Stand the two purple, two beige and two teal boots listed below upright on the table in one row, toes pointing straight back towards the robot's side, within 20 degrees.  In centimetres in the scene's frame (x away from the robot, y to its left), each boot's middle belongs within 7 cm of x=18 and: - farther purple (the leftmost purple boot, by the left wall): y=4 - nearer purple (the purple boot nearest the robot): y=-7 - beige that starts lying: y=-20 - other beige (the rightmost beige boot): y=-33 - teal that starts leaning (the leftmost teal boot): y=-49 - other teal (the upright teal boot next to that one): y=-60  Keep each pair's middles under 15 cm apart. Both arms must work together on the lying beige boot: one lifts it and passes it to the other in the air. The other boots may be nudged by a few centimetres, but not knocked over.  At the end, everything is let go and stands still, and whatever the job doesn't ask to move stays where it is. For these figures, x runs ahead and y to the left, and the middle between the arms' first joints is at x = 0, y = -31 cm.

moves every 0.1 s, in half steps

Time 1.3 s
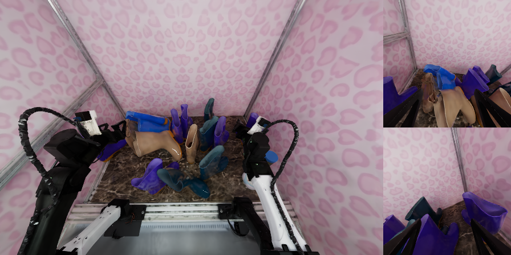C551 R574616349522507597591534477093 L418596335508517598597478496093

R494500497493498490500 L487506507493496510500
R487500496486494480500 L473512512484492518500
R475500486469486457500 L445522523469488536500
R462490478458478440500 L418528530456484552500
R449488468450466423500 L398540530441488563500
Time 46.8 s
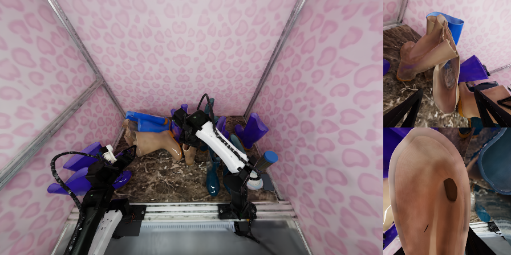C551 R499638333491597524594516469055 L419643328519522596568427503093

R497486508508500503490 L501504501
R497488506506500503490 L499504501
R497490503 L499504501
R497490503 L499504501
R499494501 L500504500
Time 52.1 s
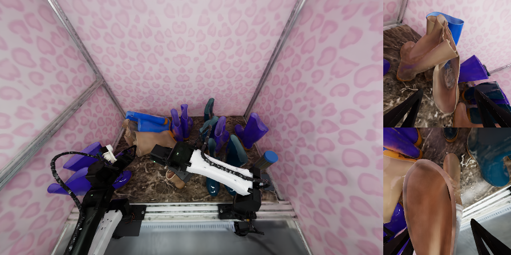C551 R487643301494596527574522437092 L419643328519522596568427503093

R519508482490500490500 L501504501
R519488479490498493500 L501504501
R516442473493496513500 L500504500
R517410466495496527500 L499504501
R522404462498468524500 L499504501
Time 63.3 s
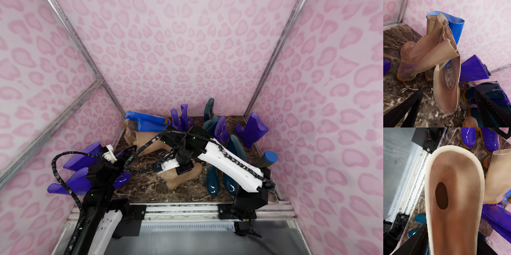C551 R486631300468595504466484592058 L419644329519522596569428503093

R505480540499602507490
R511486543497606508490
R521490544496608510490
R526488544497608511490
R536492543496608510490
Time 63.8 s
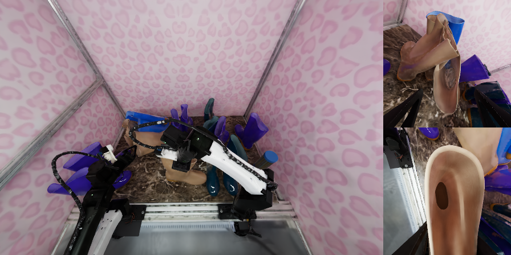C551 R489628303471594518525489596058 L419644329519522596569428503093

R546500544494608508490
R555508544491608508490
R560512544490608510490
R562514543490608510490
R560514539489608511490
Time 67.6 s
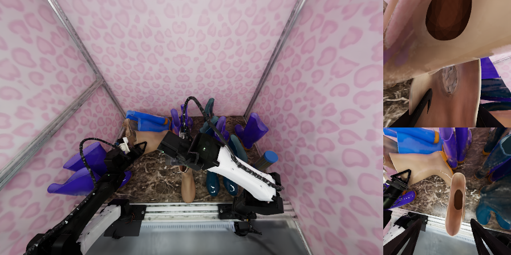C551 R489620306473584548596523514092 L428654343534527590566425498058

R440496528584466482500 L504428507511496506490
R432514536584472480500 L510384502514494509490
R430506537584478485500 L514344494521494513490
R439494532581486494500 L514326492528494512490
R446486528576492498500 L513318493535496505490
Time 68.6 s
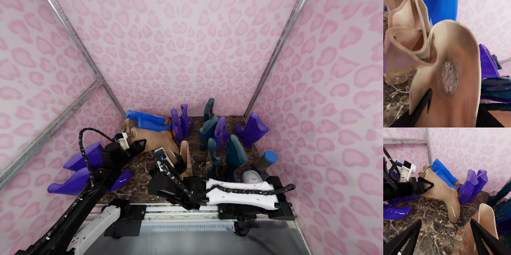C551 R470625306459531586590496544092 L430645340526539588577436506058

R484490501537512517500 L508368509543502483490
R491490503528512514500 L510364510544502485490
R497494503521512513500 L510364510544502485490
R503498506514510506500 L510364510544502485490
R506506506508508500500 L508362511545500483490
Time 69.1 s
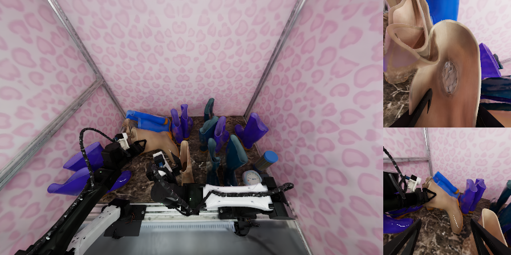C551 R468621305458515590591501542092 L430645340526540588577437506058

R506514506506508494500 L508362511545502483490
R506520506504506493500 L508362511545502483490
R504522504504506490500 L508362511545502483490
R506524503504506490500 L510362510545502483490
R506526503504506490500 L510362510545502483490
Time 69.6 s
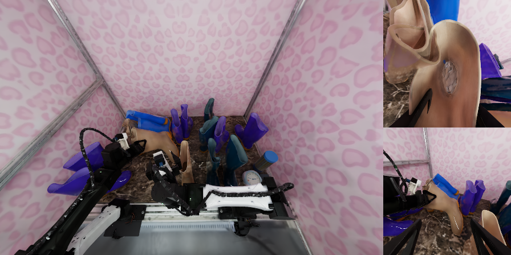C551 R468620305459513590591502542092 L430646340525540588577437507058

R506526503504506490500 L510362510545502483490
R506528503503506489500 L508362511545502483490
R506528503503506489500 L508362511545502483490
R506528503503506489500 L508366511543502483490
R506528503503506489500 L510376510541502485490
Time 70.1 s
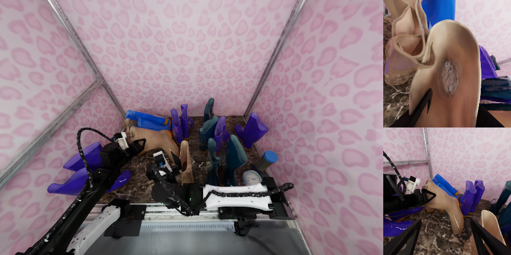C551 R468620305459513590591502541092 L430643340525538589577436505058

R504528504503506489500 L510382510538502485490
R504526504502506490500 L510386510538502485490
R504528504502506490500 L508386511538502485490
R504528504502504490500 L508386511538502485490
R503528503503504489500 L510386510538502485490
R504528504503504489500 L510386510538502485490
R504528504503506489500 L508386511538502485490
R504528504502506490500 L508386511538502485490
R504528504502506490500 L508386511538502485490
R504528504503504489500 L510386510538502485490
R504528504503504489500 L510386510538502485490
R504528504503504489500 L510392510537502486490
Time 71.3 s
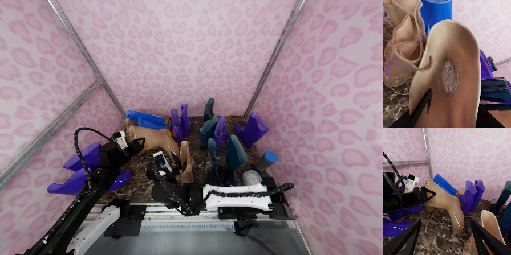C551 R468620305459513590591502541092 L430640341526535590576435504058

R503528503502506490500 L508402509534502486490
R504528504502506490500 L508408511533502488490
R504528504502506490500 L510410510533502488490
R504528504502506490500 L508410511533502488490
R496528504509508480500 L511394509533504490490
R486530506516510473500 L514380509531504492490
R467536510523514466500 L517370506524504499490
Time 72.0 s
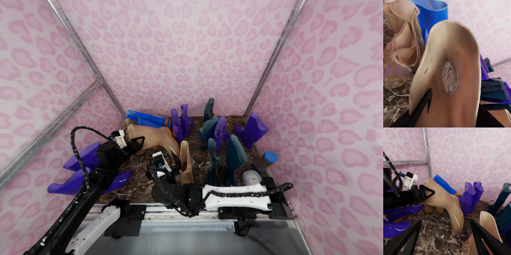C551 R467620305461511591592497540092 L431635341526533591576435502058

R449544511529520461500 L520374503516502504490
R445548512529524469500 L520404497498500516490
R449540511526526483500 L518438493483500525490
R460532511520526500500 L519464487469500534490
R466526511515526510500 L520480483461502541490
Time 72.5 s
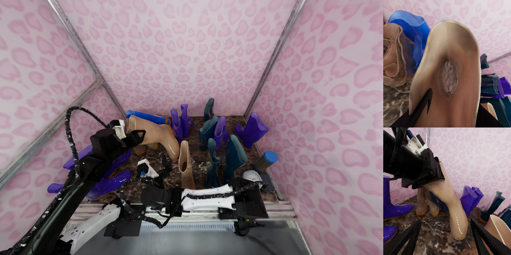C551 R457628307471502596594480529092 L437621339526546585584445504058

R470526510513522516500 L523486478459502543490
R473530507508520517500 L523490472459500543490
R482530504506514514500 L519494468460496545490
R489528503504512510500 L510502465459492546490
R496526501501508504500 L502510465460488545490
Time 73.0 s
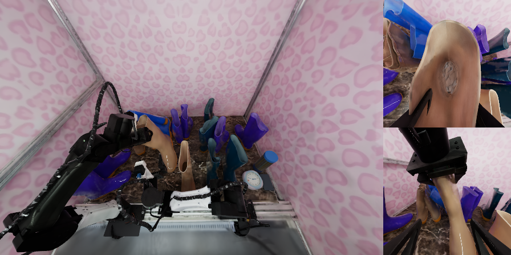C551 R452630308479494598598491520092 L447618334516572568595470509058

R496526501501506499500 L492514463461484546490
R494530500500504494500 L483518466470482541490
R493534501499504490500 L476518467477484537490
R492538500499504487500 L468516476486486528490
R492538500500504486500 L465510484491488523490
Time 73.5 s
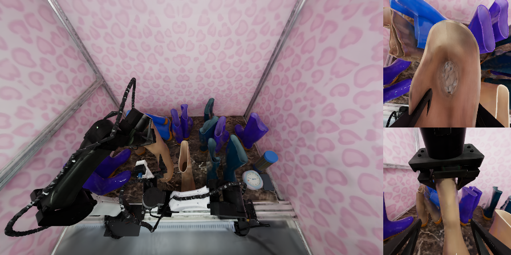C551 R453628308481493598598495519092 L449619330501583556598488516058

R492540500500504486500 L469508491497490517490
R490540501500502486500 L475506497498492516490
R489540500499502487500 L479506498498494513490
R489542500500502486500 L482506498498496513490
R489540500499502484500 L482506498498496513490
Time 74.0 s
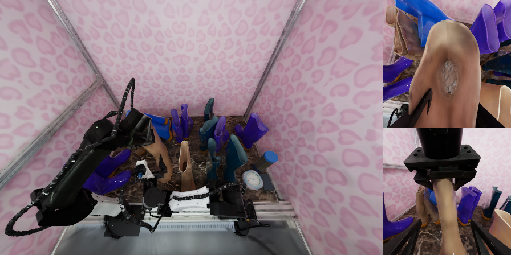C551 R453628308481492598598495519092 L448619329499583555598488518058

R489540500500502486500 L482506498498496513490
R489542500499502484500 L482506498498496513490
R489540500500502486500 L482506498497496514490
R489542500500502486500 L482506498497498514490
R489542500500502486500 L482506498498498513490
R489542500499502484500 L484506498500498511490
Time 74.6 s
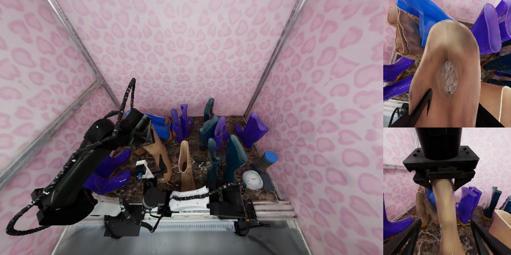C551 R453628308481492598598495519092 L448620329498584555598490519058

R489542500499502484500 L484504498500498511490
R489542500499502484500 L484506498500498511490
R489542500499502484500 L484506498498498510490
R489540500497502486500 L487506498498498510490
R489540500499502487500 L487506498498498510490
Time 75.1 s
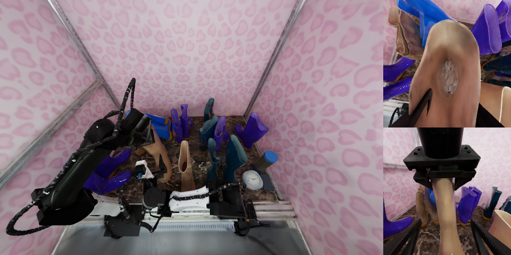C551 R453628308481492598598494519092 L448620329498583555598490519058

R489540500499502487500 L487506498498498510490
R492538500499502487500 L487506498498498510490
R492538500499502487500 L487506498498498510490
R492538500499502487500 L487506498498498510490
R492538500499502487500 L490506498499500507490
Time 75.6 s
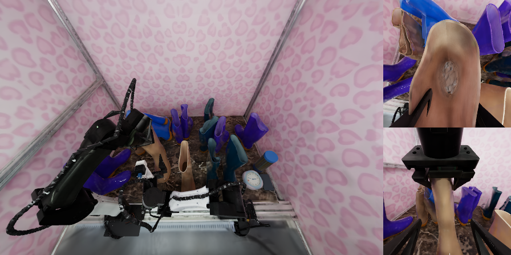C551 R453628308481492598598494519092 L447620329495583555598492520058

R492538500499502487500 L493504499
R492538500500502489500 L496504499
R493532499499502490500 L497504500
R497518500500502494500 L497504500
R501506499 L497504500
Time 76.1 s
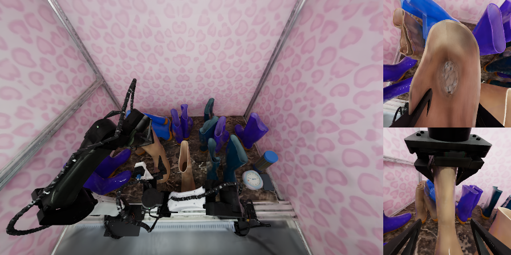C551 R452633308481494598598490518092 L446620329495583555598493520058

L497504500
R500504500 L497504500
R494512508 L497504500
R490520515 L497504500
R483524539 L497504500
R478522561501502501500 L497504500
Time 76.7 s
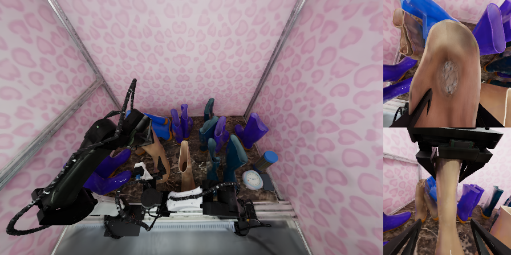C551 R450636310482494598598488517092 L446620329495583555598493520058

R478510580 L499504499
R478502583 L499504499
R481498563 L499504499
R480498545501494501500 L497504500
R483504525501494499460 L499504499
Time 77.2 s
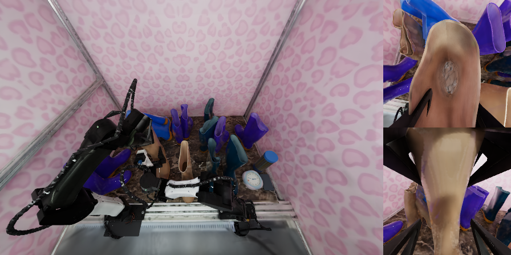C551 R448635324485493599598490514083 L446620329495583555598493519058

R486508514501494499460 L499504499
R490508507501494499460
R491506506501494499460
R491506506501494499460
R491506506501494499460
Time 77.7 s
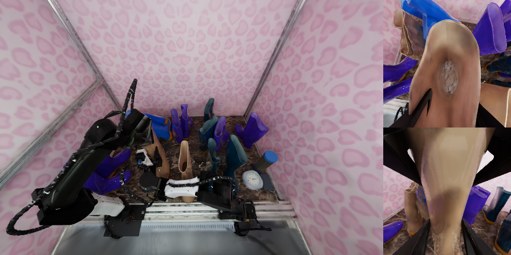C551 R448636324485493599598490515057 L446620329494583555598494519058

R490506504
R490504504
R490504504
R491502503
R491502503
R491502503
R491502503
R491502503
R491502503
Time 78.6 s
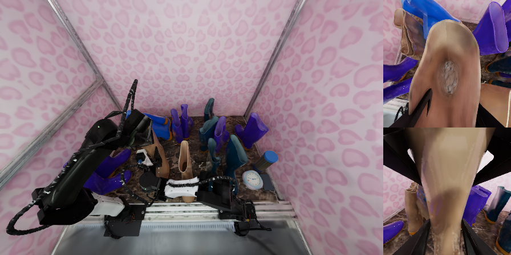C551 R448636324484494599598491515057 L446620329494583555598494520058

R491502503
R493502501
R494502500
R494502500 L503500497
R494502500 L503500497
R494502500 L503500497
R494502500
R494502500 L503500497
R494502500
R496502499
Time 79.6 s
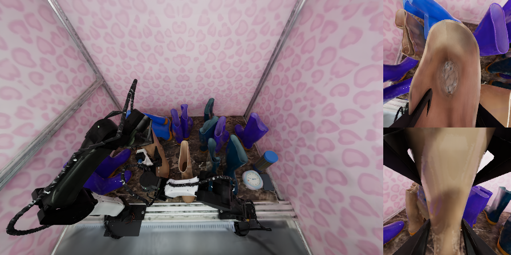C551 R447636325483493598598491516057 L445620330493583555598494521058

R496502499
R496502499
R496502499
R496502499
R496502499
R496502499
R496502499 L501498499500500500536
R496502499 L501498499500500500536
L501498499500500500531
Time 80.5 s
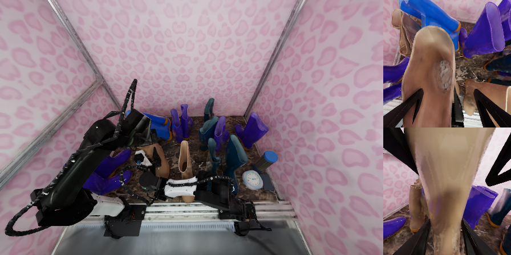C551 R445640325479494598597485520057 L446620329496583555598493517093

R516480502500508508490 L494502503
R518468502500508511490 L494484497501494499500
R518468502500508511490 L494464489504494496500
R518468502500508511490 L489422472520494486500
R520466500501508513490 L485394456531494481500
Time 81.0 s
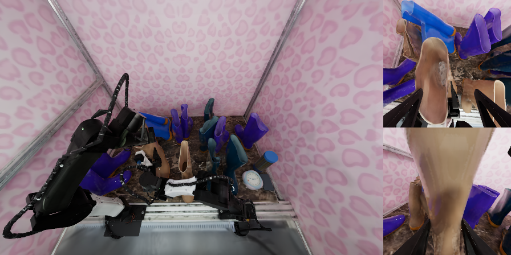C551 R444641325478495597596483521057 L448610326504579561598486512093

R520466500501510513490 L434412450527474473500
R523462500501510516490 L379440453519452470500
R524462502500512517490 L342500467497426472500
R524462502501512518490 L343542474483416472500
R524462502501512518490 L366570480473414470500
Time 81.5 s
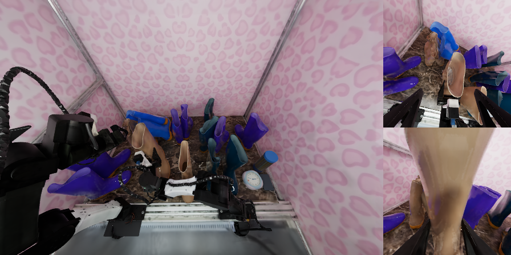C551 R444642325477496597596481522057 L424598316500567574585461536093

R524460502500512520490 L379578479471414467500
R525460500500512520490 L387574473473414467500
R525460500500512520490 L390572468476412467500
R527458502501512521490 L393570456481412469500
R527458502500512523490 L394568449482410470500
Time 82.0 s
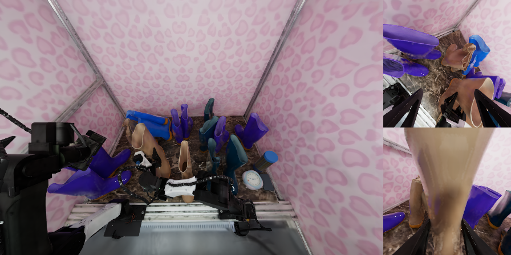C551 R444642325477496597595480522057 L401608310476576561546453576093

R527458502500512523490 L397568444482408470500
R527458502500512523490 L403568441483406469500
R527456502500512523490 L406570433483406469500
R527456502501512524490 L410570428483404469500
R527458502501512521490 L419566426486410469500
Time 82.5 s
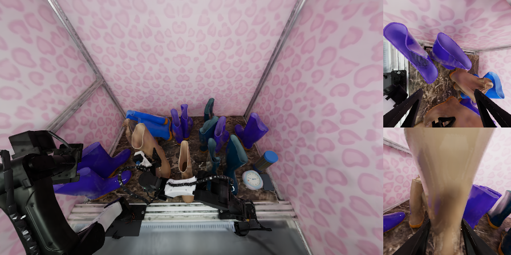C551 R444642325477496597596480522057 L381616298458582540490453587093

R527456502501512521490 L429564424488414470500
R527458502501512521490 L445558439488430473500
R527458502501512521490 L462550453489444474500
R527458502501512521490 L478538471490462479500
R527458502501512521490 L487532479490474484500
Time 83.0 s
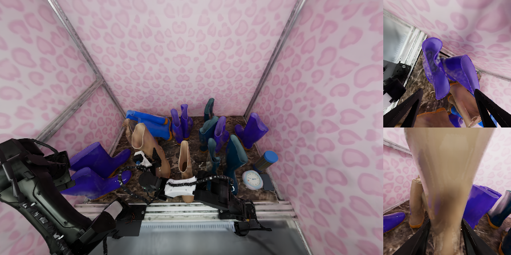C551 R444642325477496597596481522057 L372622290456586525459456579093

R527458502501512521490 L495528483490482484500
R524460502501510518490 L496528484490482487500
R520462500500510517490 L496526484490482487500
R520464500501508516490 L496526484490484487500
R520464500501508516490 L496526484487484487500
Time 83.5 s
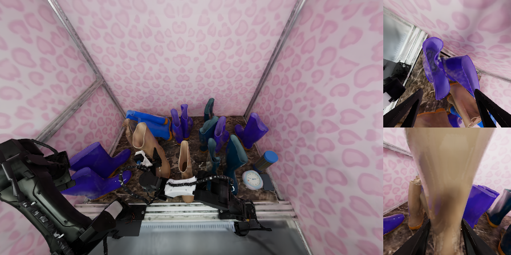C551 R445641325479495598596483520057 L372622290456586525457456579093

R517464500501508516490 L494526486487484487500
R517464500501508516490 L496526484489484489500
R517466500501508516490 L497524483489484489500
R517464500501508516490 L496524484489484489500
R517466500500508514490 L494526486487484487500
R517466500500508514490 L496526484489484489500
R517466500500508514490 L497524483489484489500
R517466500500506514490 L497524483489484489500
R517466500500506514490 L496526484487484487500
R517466500501506513490 L496526484489484489500
R516466499501506513490 L496526484489484489500
R516466499501506513490 L495526483489484489500
R516466499501506513490 L493526484487484487500
R516466499501506513490 L494526486487486487500
R516466499501506513490 L496526484489486489500
R517466500501506513490 L497524483489486489500
R516466499501506513490 L496526484489486489500
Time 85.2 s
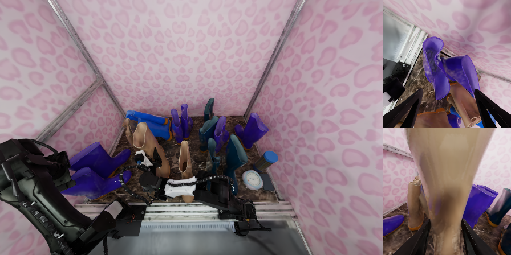C551 R445641325480495598597484519057 L372622290456586525457456579093

R514468500501506513490 L494526486487486487500
R514468500501506513490 L494526486487486487500
R514468500500506511490 L496526484487486487500
R513468499500506511490 L496524484489486489500
R513470499500506511490 L497524483489486489500
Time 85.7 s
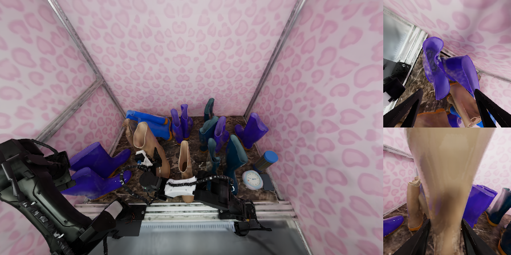C551 R445641325480495598597485519057 L372622290456586525457456579093

R513468499500504511490 L496524484489486489500
R511468500500504511490 L496526484489486489500
R510468499501504510490 L496526484489486489500
R523468492501508516490 L490544482482482481496
R537468483501514521490 L483560480476480476500
R560480470500520523490 L478594477466478466500
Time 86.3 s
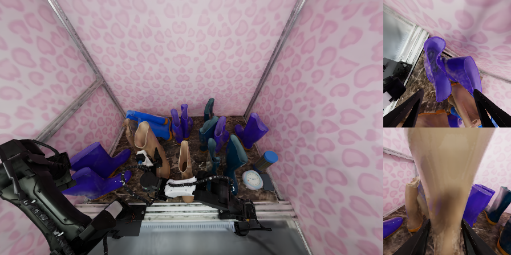C551 R447640324483494598598487516057 L371625289459589521454460579090

R577494456500524523490 L475618477458478457500
R587510446498526518490 L479620479464482463500
R593518443497526517490 L480604480473484476500
R581534454493522513490 L486578480483486489500
R568554467490520510490 L487556481487486493500
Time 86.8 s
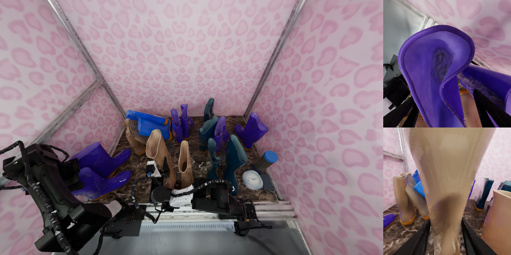C551 R460647314495494600600493504057 L368644289474596507447480582090

R544562482490514504490 L490536482489486497460
R526564492494508503490 L492528480489486494460
R510564496 L496520479489486494460
R501564496 L487520490492488497460
R500546497 L487520493493488496460
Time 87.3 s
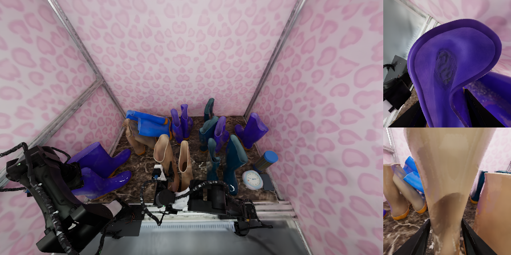C551 R465656313501497600600493499057 L369645288475597504446482582059

R499526496 L487520493493488496460
R500514497 L487520493493488496490
R499514496 L487520493493488496490
R497514497 L494504489496490499490
R497514497 L502488487500490503490
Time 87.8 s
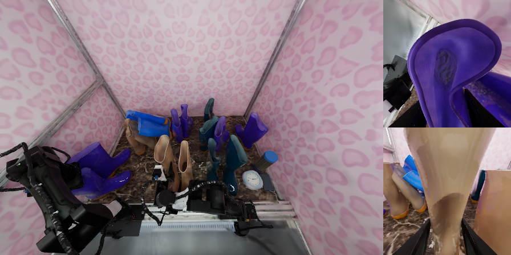C551 R465657313501497600600494499057 L369645287475597504446482582059

R497514497 L521462482507498507490
R497514497 L538438482515504513490
R497514497 L547432485517510514490
R497514497 L548438489518512513490
R500510497 L531464492510508507490
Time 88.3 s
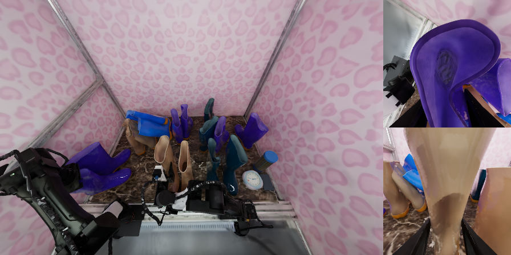C551 R465658313501498600600494499057 L375637285467593515453470583058

R500504497 L516482496
L504488499
L500488500
L496486501501494501490
L496486501501494501490
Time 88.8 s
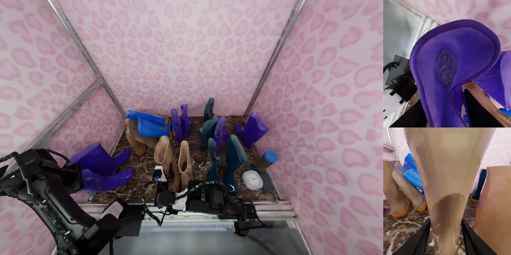C551 R465658313500498600600494499057 L377637285469594516455471585058

L494486500501494501490
L496486499503494503490
L496484499503494503490
L496484499503492503490
L496484499503492503490
L496484499503492503490
L496484499503492503490
L496484499504492501490
L496484499504492501490
L496484499503492503490
L496484499503492503490
L496484499503492503490
L496484499503492503490
L496484499503492503490
L496484499503492503490
L496484499503492503490
L496484499503492503490
L496484499503492503490
L496484499504492501490
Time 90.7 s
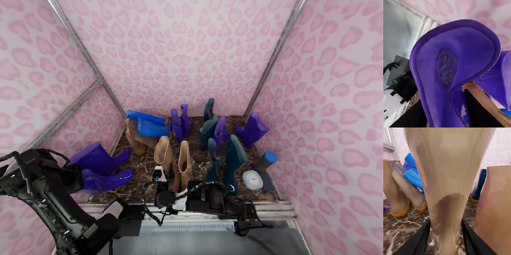C551 R465659313500498600600493499057 L377637285469594516456472585058

R500498500499500501536 L511484503506500503490
R500498500499500501536 L527484507507510501490
R500498500499500499531 L552488522507534499490
R503510500497502489500 L570490532509554497490
R503498494497502483500 L574494545504572496490
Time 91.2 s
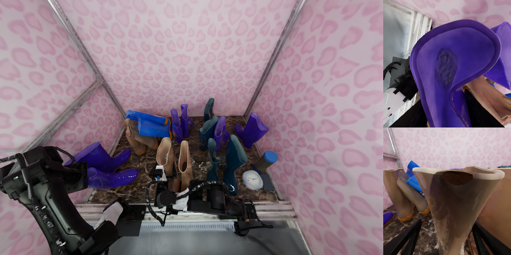C551 R465655313498496600600502502092 L384635289473593524475469592058

R502478487497502483500 L570496552501582496490
R503428475497498483500 L562496557496588499490
R505388465497496483500 L557494561494592503490
R502358459497494480500 L557490564491594506490
R496354456499492470500 L559488566493594507490
